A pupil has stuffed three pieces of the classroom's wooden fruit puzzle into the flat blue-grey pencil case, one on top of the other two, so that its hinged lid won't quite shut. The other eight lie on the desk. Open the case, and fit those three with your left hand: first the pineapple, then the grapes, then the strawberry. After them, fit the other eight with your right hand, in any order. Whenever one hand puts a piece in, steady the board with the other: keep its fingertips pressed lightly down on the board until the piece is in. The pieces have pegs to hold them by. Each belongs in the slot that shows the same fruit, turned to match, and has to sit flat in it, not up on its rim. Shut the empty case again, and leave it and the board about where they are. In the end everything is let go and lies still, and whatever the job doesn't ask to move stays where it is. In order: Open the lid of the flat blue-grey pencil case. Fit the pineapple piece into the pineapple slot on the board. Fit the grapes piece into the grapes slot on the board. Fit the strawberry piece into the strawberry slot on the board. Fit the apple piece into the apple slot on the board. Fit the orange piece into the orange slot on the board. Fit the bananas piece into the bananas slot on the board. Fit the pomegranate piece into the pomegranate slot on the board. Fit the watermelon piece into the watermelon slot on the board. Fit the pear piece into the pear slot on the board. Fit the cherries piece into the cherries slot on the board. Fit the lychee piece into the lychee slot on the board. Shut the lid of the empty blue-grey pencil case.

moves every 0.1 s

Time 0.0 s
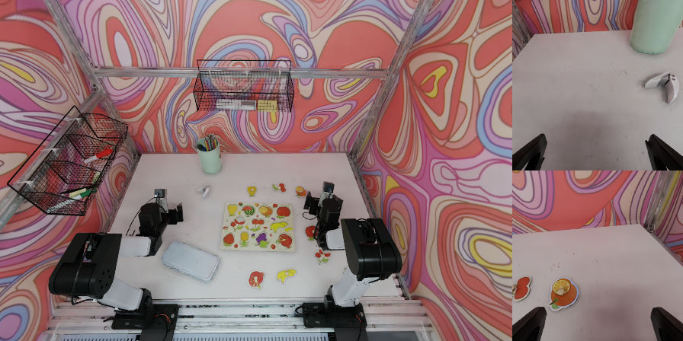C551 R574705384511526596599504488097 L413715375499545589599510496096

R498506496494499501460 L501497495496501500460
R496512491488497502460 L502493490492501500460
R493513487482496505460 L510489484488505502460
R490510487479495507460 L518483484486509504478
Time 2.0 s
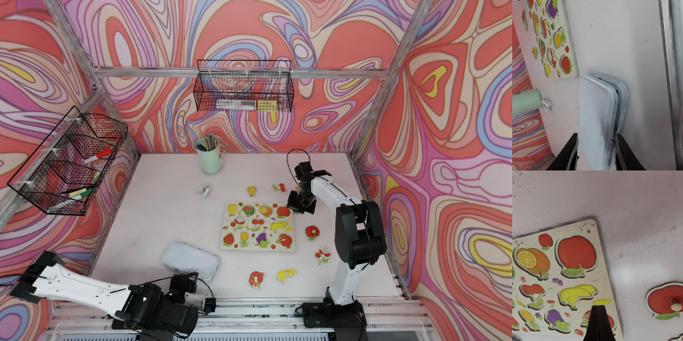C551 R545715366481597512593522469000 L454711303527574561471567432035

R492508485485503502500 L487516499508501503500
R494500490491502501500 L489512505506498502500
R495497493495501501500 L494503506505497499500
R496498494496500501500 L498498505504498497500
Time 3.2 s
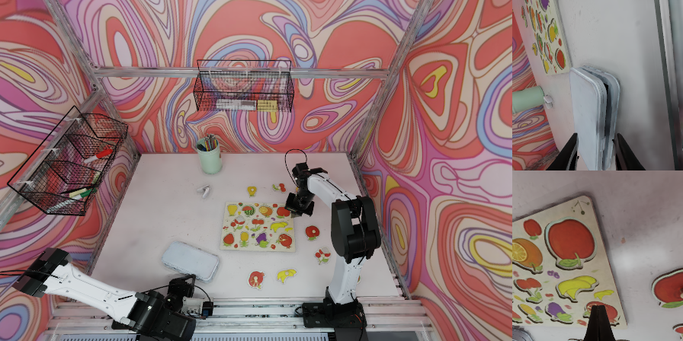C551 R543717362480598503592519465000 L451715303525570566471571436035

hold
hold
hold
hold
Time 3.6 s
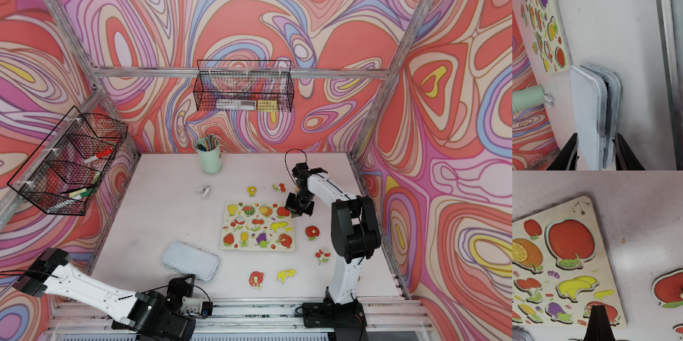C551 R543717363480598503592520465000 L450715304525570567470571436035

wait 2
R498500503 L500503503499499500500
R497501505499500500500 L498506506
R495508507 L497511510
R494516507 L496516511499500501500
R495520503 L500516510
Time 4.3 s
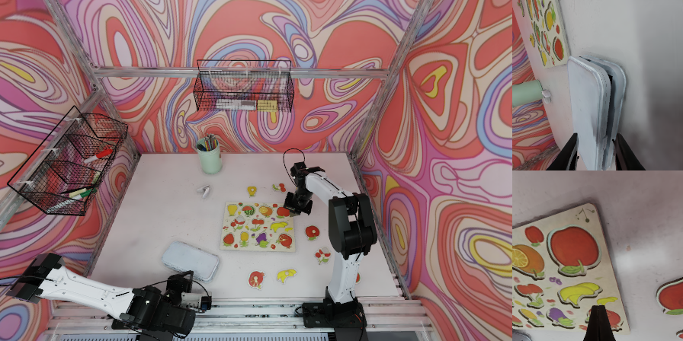C551 R542719365481598502592519465000 L448718307522570568473572436035

R497519502 L505515508499503501500
R498513501 L508511504498504501500
R499509498 L509507500498504500500
R500508496 L509504497497504499500
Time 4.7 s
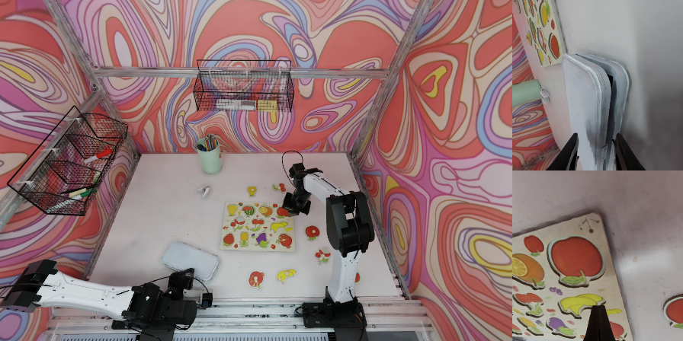C551 R541721366480598503592520466000 L448720310522569569472572436035

R500507495 L507503496497503499500
R501507494 L505504497497502500500
R501507493 L504504497498502500500
R501506494 L503503498
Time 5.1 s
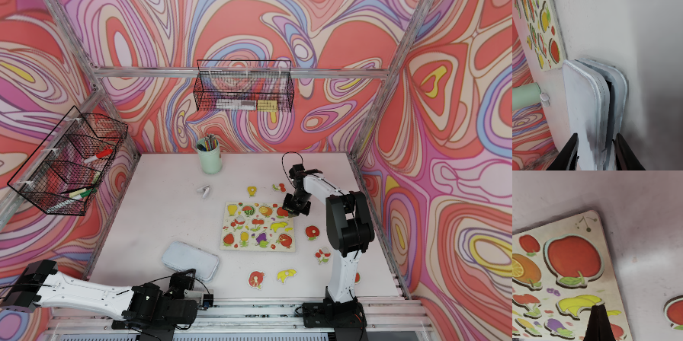C551 R542723365480598502592519465000 L449720309523570567471571436035

R500504497 L502503498
L500502499
hold
hold
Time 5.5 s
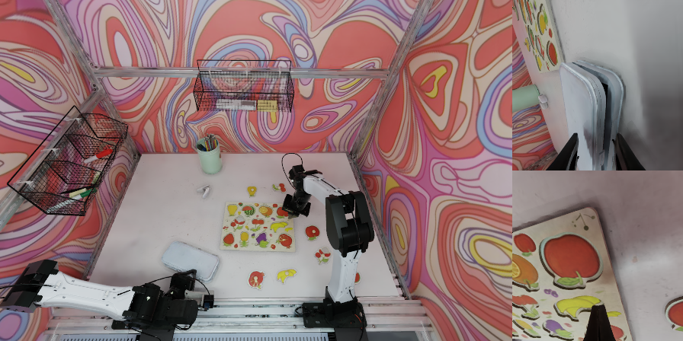C551 R541723365480598502592519465000 L449721309523571567471570435035

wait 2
L504500502500501499500
L508501503500503499500
L509500506
L509498508500502498500
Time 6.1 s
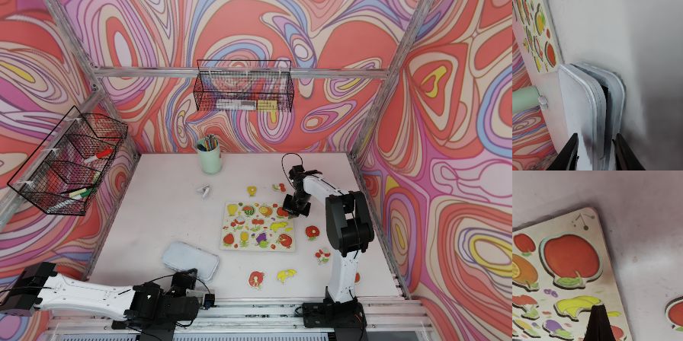C551 R541723365480598502592519465000 L450722310523571566469570436035

L508496508
L507496507
L506495506
L504496506499501499500
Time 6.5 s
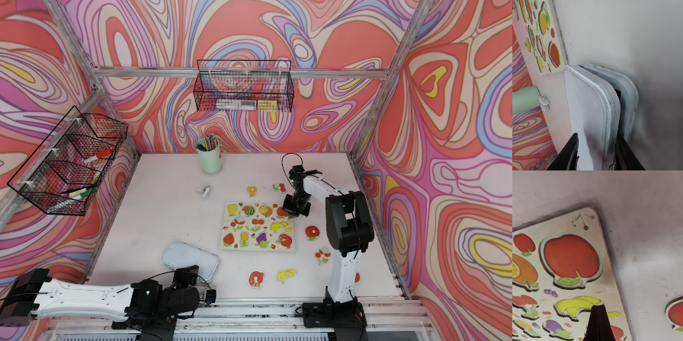C551 R541723365480598502592519465000 L451721313523571566470570435035

L502494503
L501491501500500500500
L503488500500500499491
L503485501500500499491
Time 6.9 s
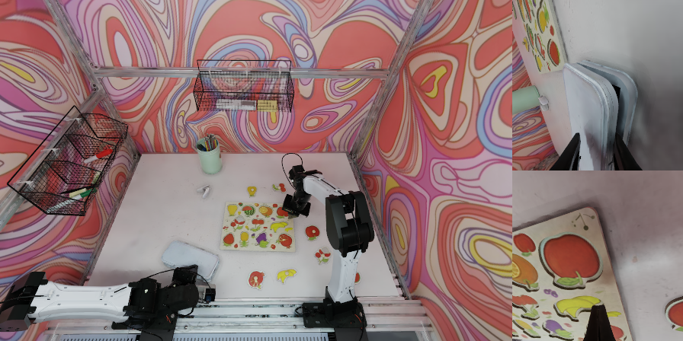C551 R541723365480598502592519465000 L450721313523572566469569435029

L505482503501500498487
L507481503501500497492
L507483502500501498488
L508485501498502499492
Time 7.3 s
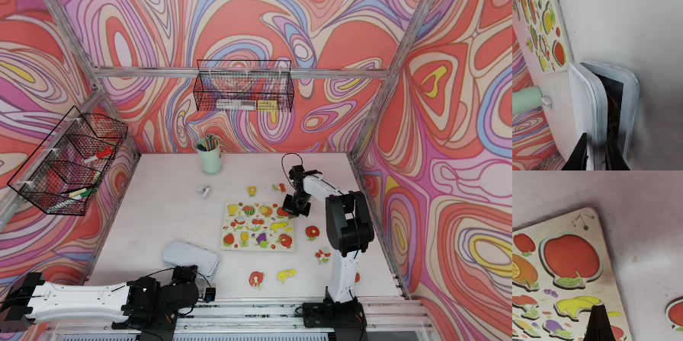C551 R541723365480598502592519465000 L451718314523572566469569435018

L508486500492504500491
L508487498487505503492
L508486499485505504493
L508486499484505504490
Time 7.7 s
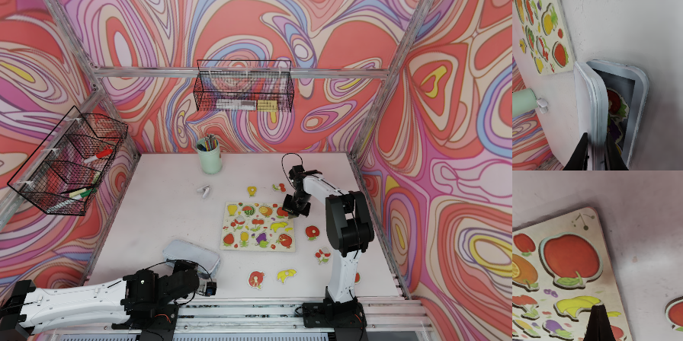C551 R541723365480598502592519465000 L451715315521579558467561428016

L508486500484505504490
L508486500484505504490
L508486500484505503490
L507486501484505503490
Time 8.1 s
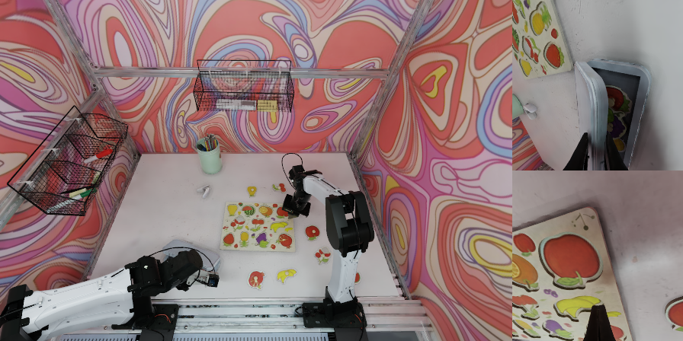C551 R541723365480598502592519465000 L452712316516588544464547419016

L507486501483504503490
L506487501482504504490
L505488501481504505490
L504488501481504505490
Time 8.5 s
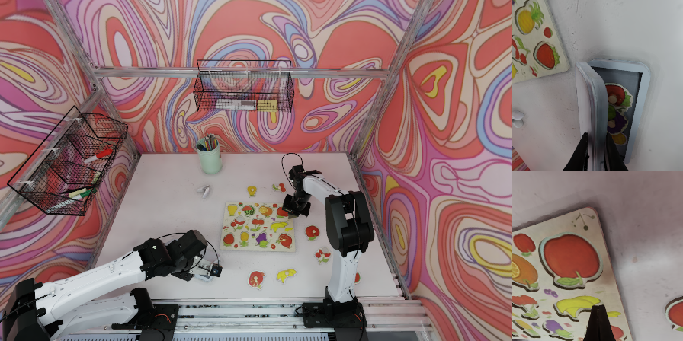C551 R541723365480598502592519465000 L453710319510595529462530413016

L503488501480503506490
L503488501480503506490
L502488501479503506490
L502488501478503506490
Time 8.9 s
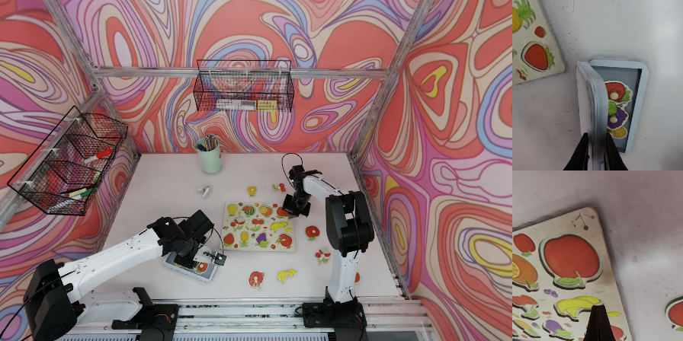C551 R541723365480598502592519465000 L454708322503599510461511408016

L501489501478502506490
L502489501479502506504
L501490500479502506500
L501490499479502506490
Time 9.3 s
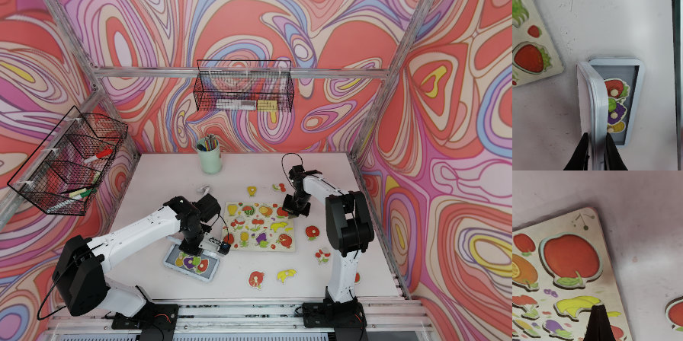C551 R541723365480598502592519465000 L455707325497600492461491408016

L503493508484501505490
L505495517489500505504
L503495512493500503500
L500495504495500502500
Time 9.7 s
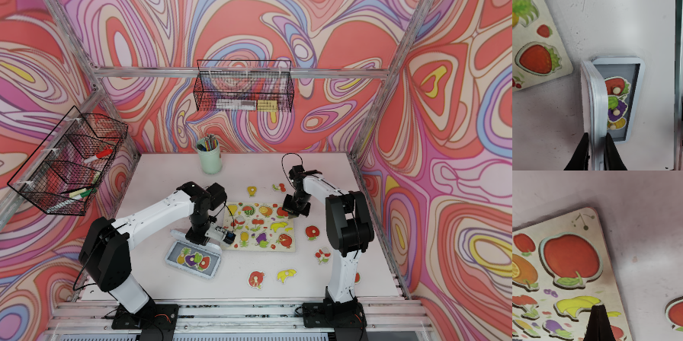C551 R541723365480598502592519465000 L457707331493598483462482409015

L497496496496501501500
L497496495496501501500
L497496495496501501500
L497496495496501501500
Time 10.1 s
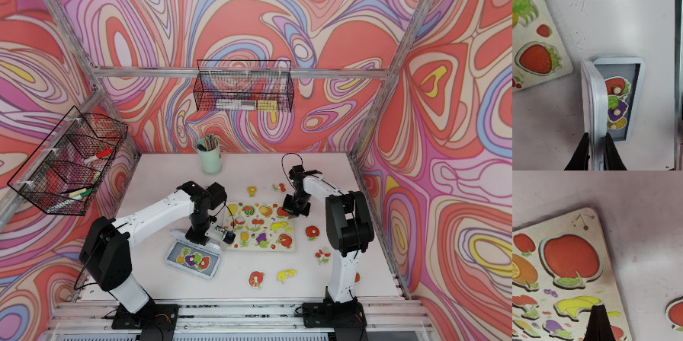C551 R541723365480598502592519465000 L457707331493598483462481410015

L498496495496500501500
L499497496497500501500
L499498496
L499499497
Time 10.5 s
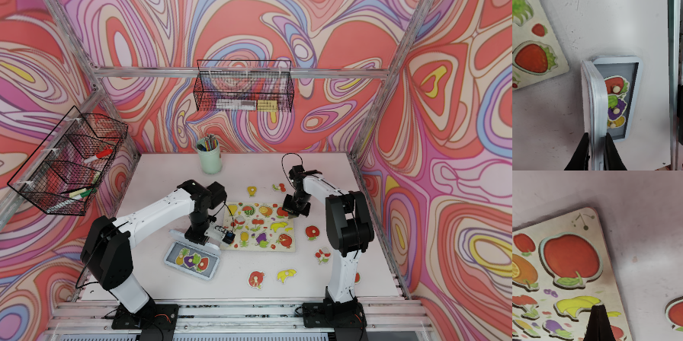C551 R541723365480598502592519465000 L456706330492598480462479410015

hold
hold
hold
hold
hold
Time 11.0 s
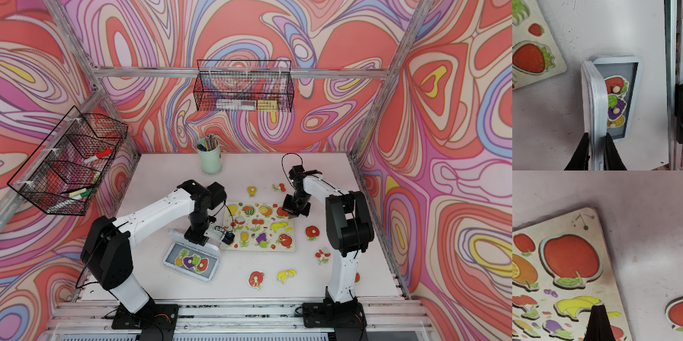C551 R541723365480598502592519465000 L456706330492598479462478410015

L501501501500500499519
L501502501500500499519
L502507503502500499513
L504512505503500499500
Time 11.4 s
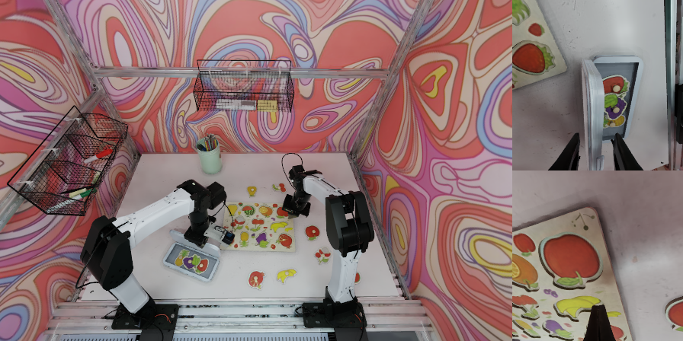C551 R541723365480598502592519465000 L456706330492598480462478410033

L505514510503500499500
L506515515
L506512517
L506509518
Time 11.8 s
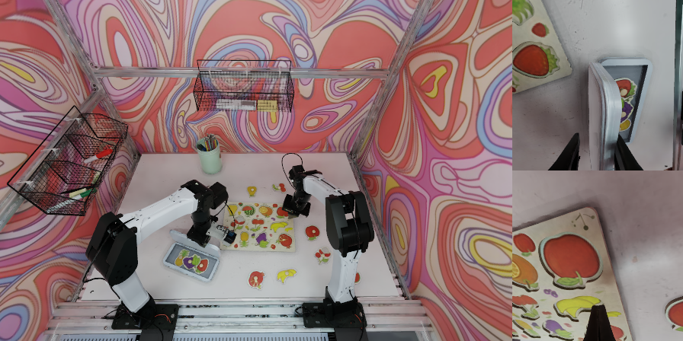C551 R541723365480598502592519465000 L457709332492597479462477410033

L506504518503500499500
L506504517503500499500
L506505517503500500500
L505506516
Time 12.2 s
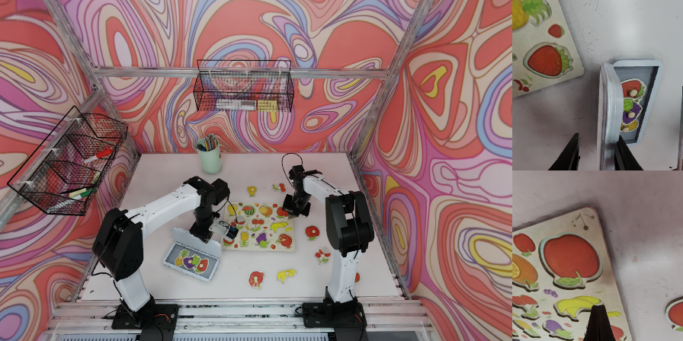C551 R541723365480598502592519465000 L459709336492598479463478410033

L504504513
L502501510
L501491509
L501482508
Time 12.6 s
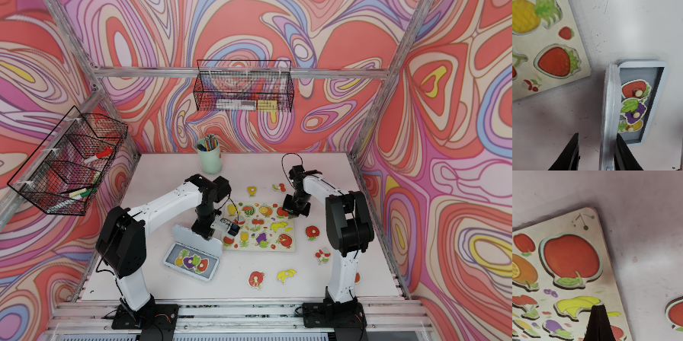C551 R541723365480598502592519465000 L460708338493598481463480409033

L498477505
L496476500
L493481498501488503500
L493484499503477503500
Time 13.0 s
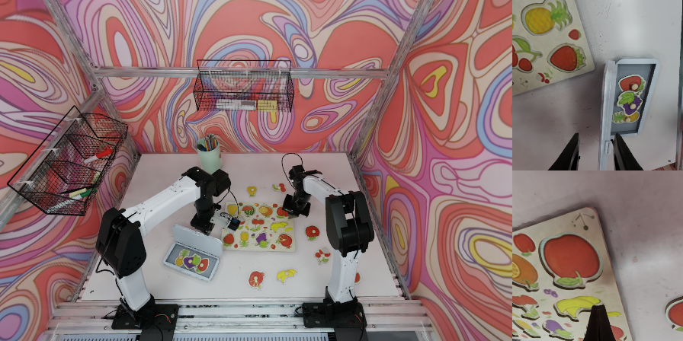C551 R541723365480598502592519465000 L461701339494598481466480408033

L490488499506455504500
L488490499508438504500
L483491496509426505500
L480495494508419505500
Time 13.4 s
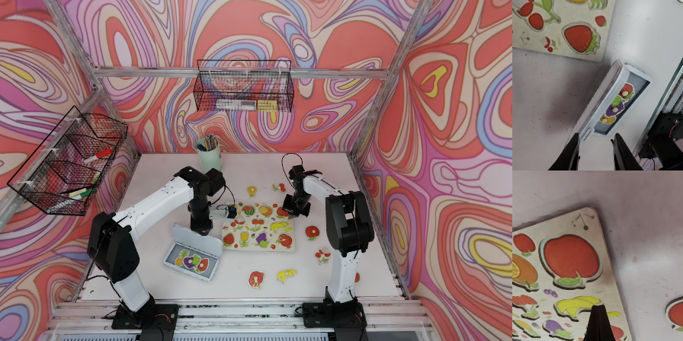C551 R541723365480598502592519465000 L456698336498598483519483403033

L477498494508415505500
L474499493508414505500
L471500493508413505500
L469500493509413504500
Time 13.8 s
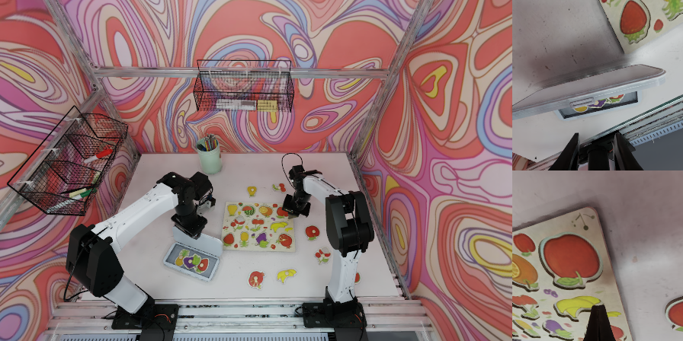C551 R541723365480598502592519465000 L447698329504599487585490448033

L471505497509413503500
L473509500510413501500
L478521506510413500500
L480532510511413499500
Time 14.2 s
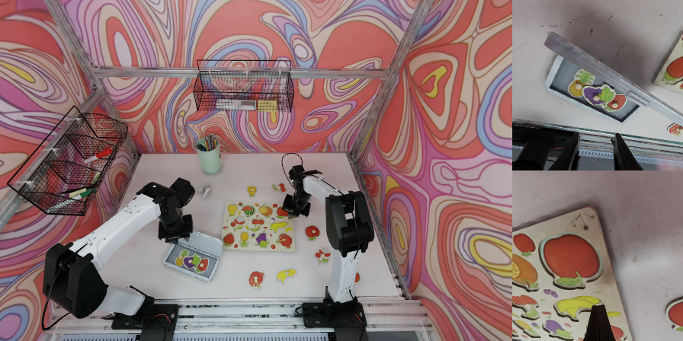C551 R541723365480598502592519465000 L440701325508600496596493527033

L482546506508413500500
L482555502506413502500
L484554501505420502500
L486548503506427503500
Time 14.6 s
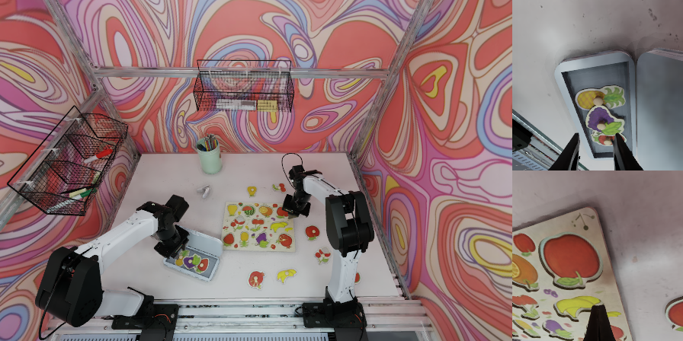C551 R541723365480598502592519465000 L437718320505600498549499587033

L491534508507447503500
L493523509507465503500
L495513510506480503500
L495509507505488504500
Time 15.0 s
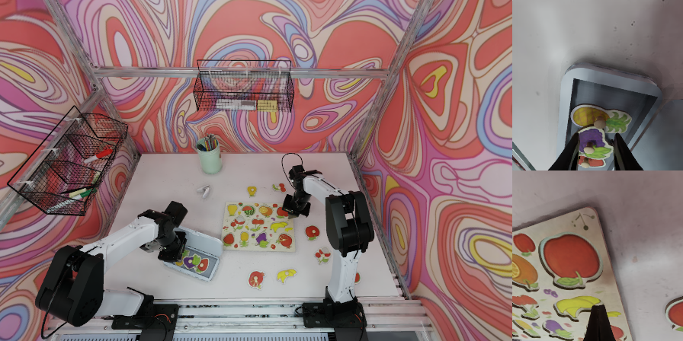C551 R541723365480598502592519465000 L437724321505600502516497599033

L494507505503493504500
L494507502503495504500
L493507501502497504500
L493507501502498504500
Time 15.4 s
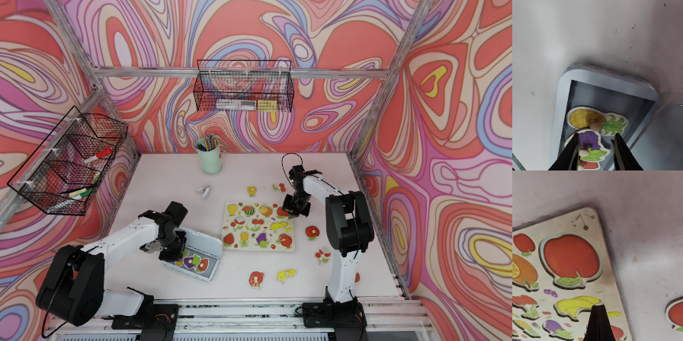C551 R541723365480598502592519465000 L436725322504600504512496599033

L495504501502498503500
L497502502
L498501501
hold
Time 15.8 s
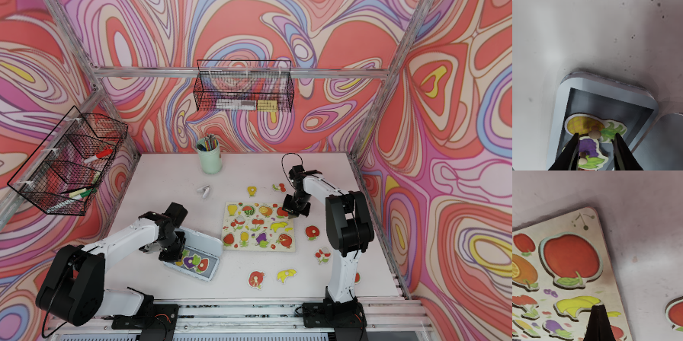C551 R541723365480598502592519465000 L435726323501600505511495599033

hold
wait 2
R501502500 L504500501
R503504501 L508501502502501499500
R503507501 L506505500499501500492
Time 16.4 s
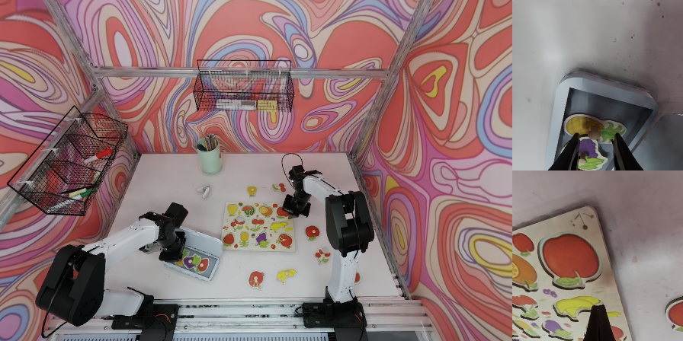C551 R541724365480598502592519465000 L436726323501600506511494599031

R503510502 L503509497496501501492
R503509502 L500513494493500502489
R502507502 L499515492492500503494
R502505503 L499510494494500502494
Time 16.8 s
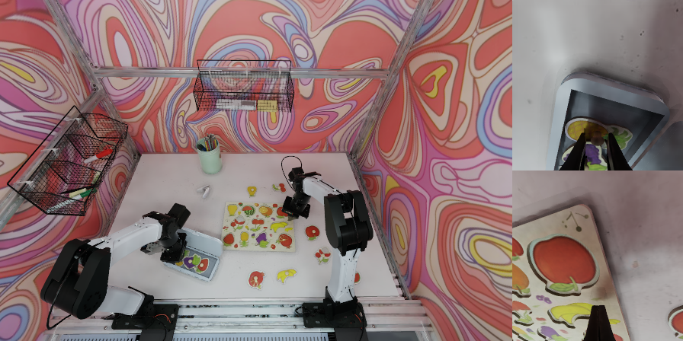C551 R542726364481598501592518465000 L436728322500600502511498599020

R502504503 L500509495496500502500
R502505503 L500508497497500501480
R502505502 L500506499499500501481
R502505502 L497505501500502500489
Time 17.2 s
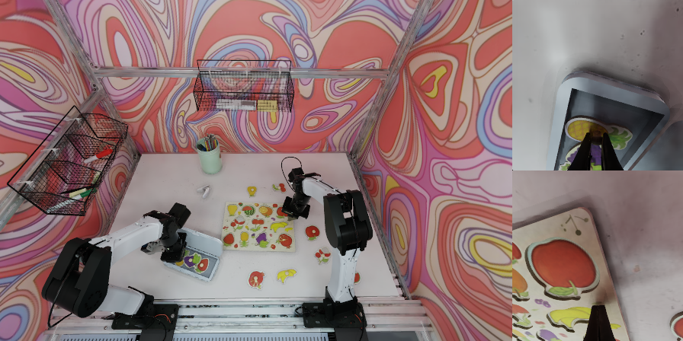C551 R542727365481598501592519465000 L436728322500600501511499599011

R502504502 L494502504502504499489
R502503502 L491502505502515499489
R502502502 L490502505502526499490
R502502502 L491502504501540500490
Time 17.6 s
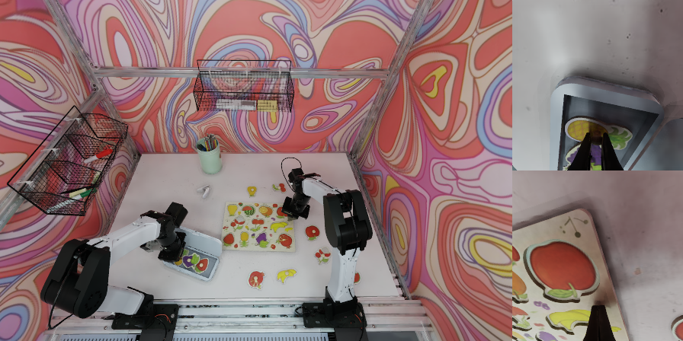C551 R541728365480598502592519465000 L435728322503600502523498597011

R503502501 L492501503501551500490
R502502501 L494501501501554501490
R501501500 L495501500500554501490
R501501500 L497501499500540501490
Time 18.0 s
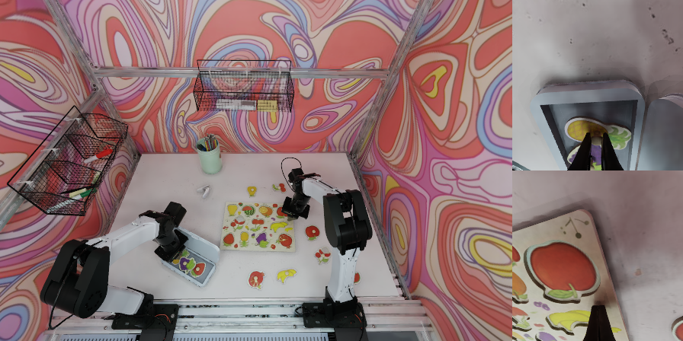C551 R541728365480598502592519465000 L433728322505600501563496578011

R501501501 L497501499500527501490
R501501500 L498502499500515501490
L498502499500509501490
L498501499500506501490
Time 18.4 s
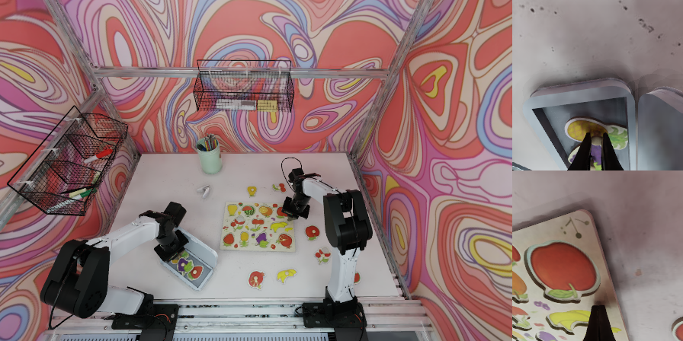C551 R541728365480598502592519466000 L432728322505600501573496568011

L498502499500505501490
L498502499500504501490
L498502499500503501490
L498501499
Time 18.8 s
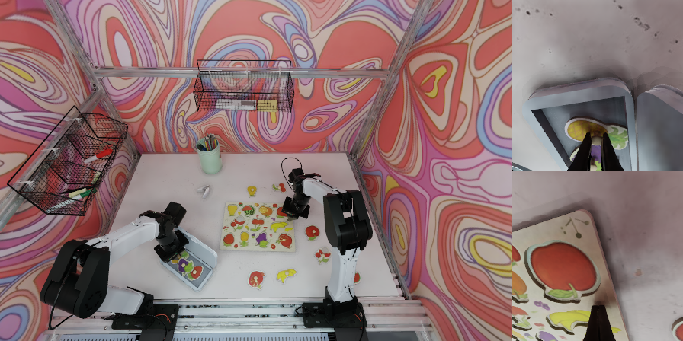C551 R541728365480598502592519466000 L432728322505600501575496566011

L498501500
L498501499
L499499501501501501490
L499497502503500500490
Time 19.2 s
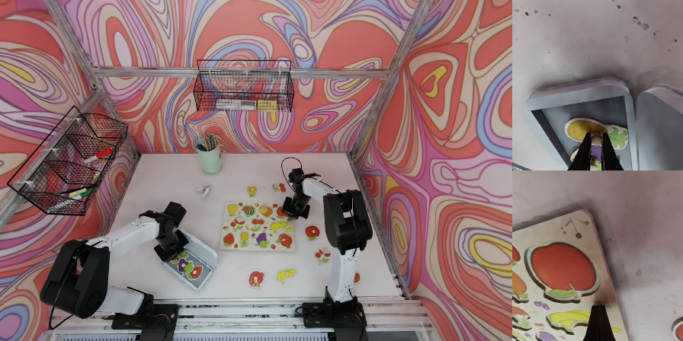C551 R541728365480598502592519466000 L432728322505600501576496565011

L499497502502500501490
L499498502
L500498502
L501498502
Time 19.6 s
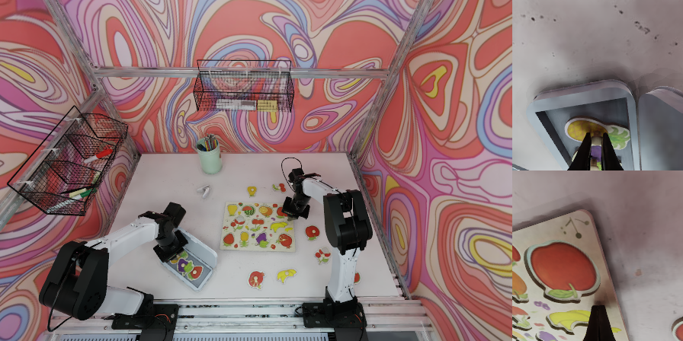C551 R541728365480598502592519466000 L431728322503600502576496565011

L501498502
L501498502
L501498502
L501498502
L502498502
L501498502
L501498502
L501498502
L502498502
L501498502
L501498502
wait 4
L498500499499503500490
L495500498498506500490
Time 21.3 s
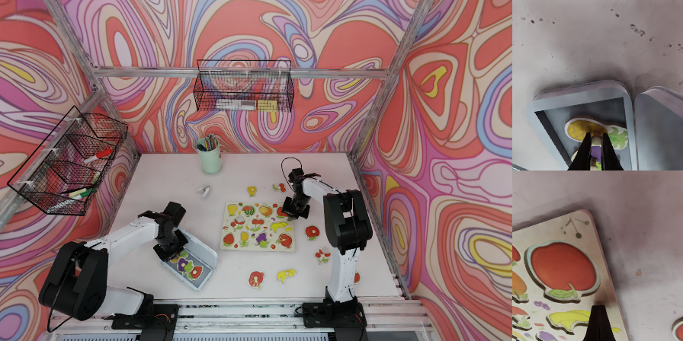C551 R541728365480598502592519466000 L431727322504600502576496565011

L493500496497510500490
L491501495496513500490
L492501494496513500490
L494501494497512500490
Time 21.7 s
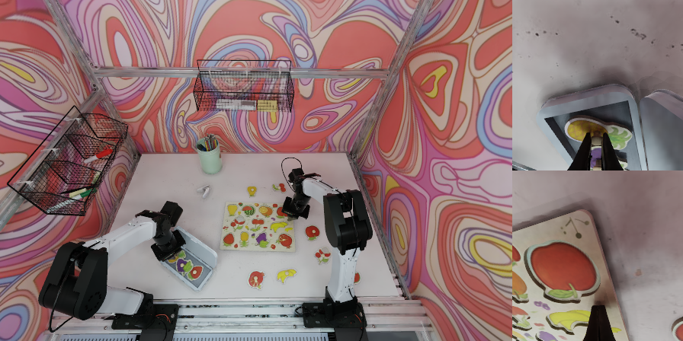C551 R541728365480598502592520466000 L429727322503600500581497558011

L497501495497509500490
L498501496498506500490
L498501497498504500490
L499501497498503500490
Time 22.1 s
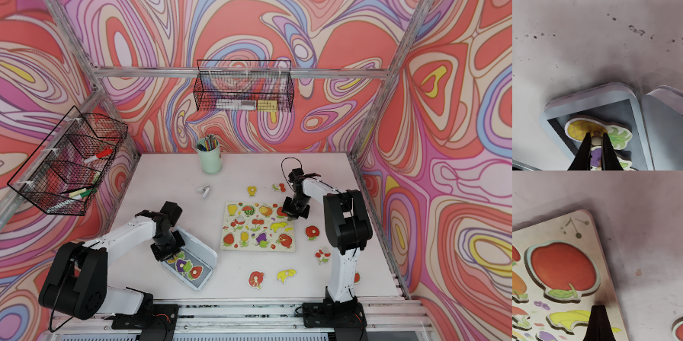C551 R541728365480598502592520466000 L428727321503600499584498554011

L499501497
L499501498
L499501498
hold
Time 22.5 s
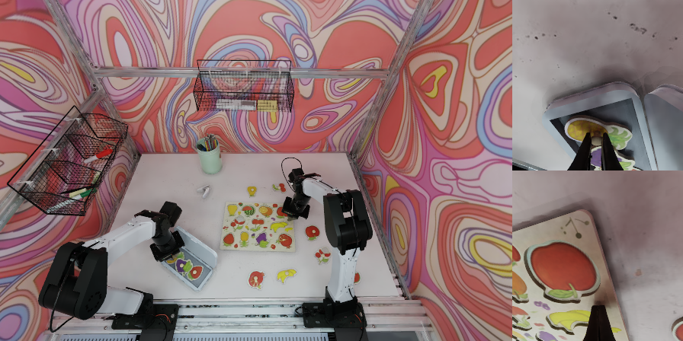C551 R541728365480598502592520466000 L428727321503600498585498553011

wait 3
L501498502502500499490
L501494504504500499490
L500492505505500499490
L499490507507500498490
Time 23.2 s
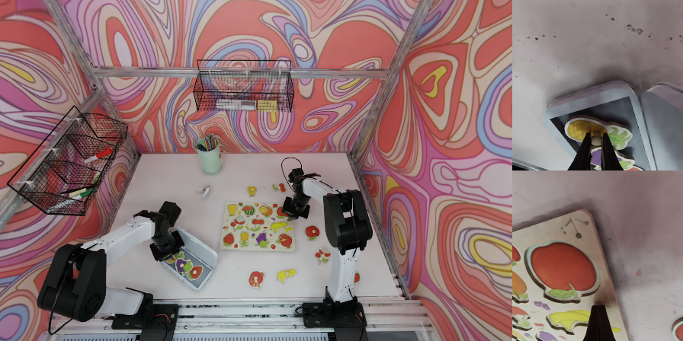C551 R541728365480598502592520466000 L428726321504600500585497552011

L495491509507500499490
L492493510506500499490
L489494510506500499490
L488493511506501500490
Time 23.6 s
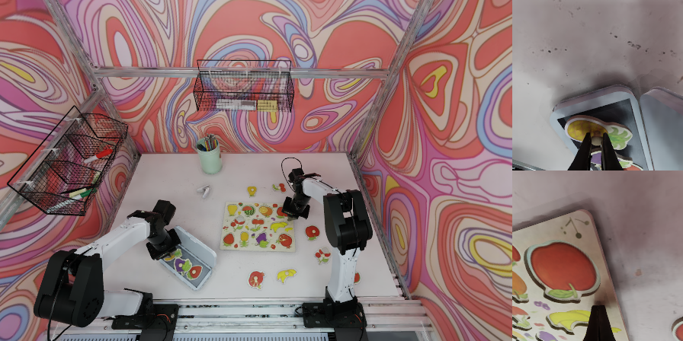C551 R541728365480598502592520466000 L425725323505600503584494554011

L491486500502501500490
L495479490498502501490
L497462487497502501490
L498449487496501501490
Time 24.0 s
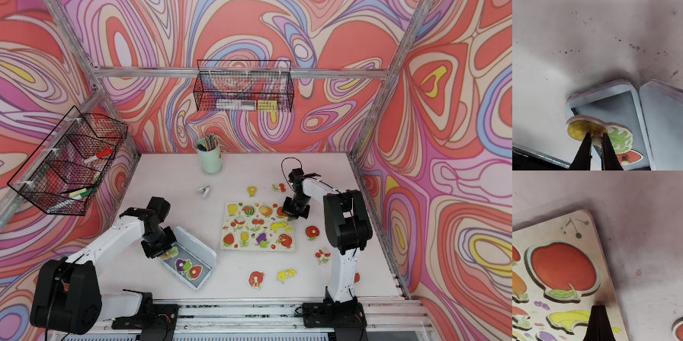C551 R541728365480598502592520466000 L423717322505600504585494553011

L501440495499502500490
L504437500500504500490
L520452504500516500490
L534465507499528500490
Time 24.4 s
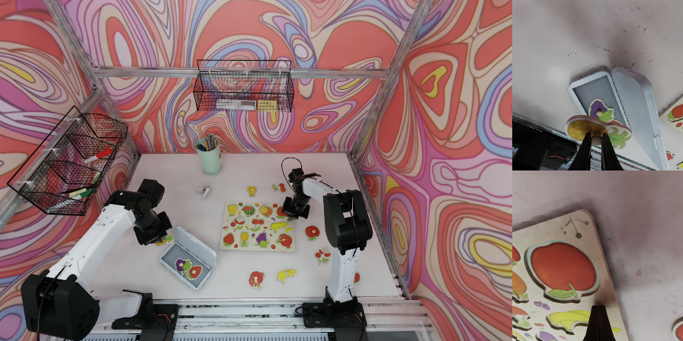C551 R541728365480598502592520466000 L426697327506599509588490546011

L557486508496546501490
L570497511494557503490
L577502514495563503490
L577502517497564503490
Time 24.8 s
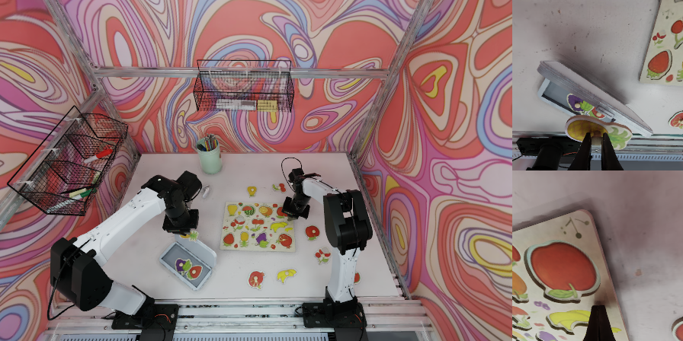C551 R541728365480598502592520466000 L448695331506600499599494490011

L574504518499563503490
L573507518500563503490
L573515519501562503490
L573522521502562503490
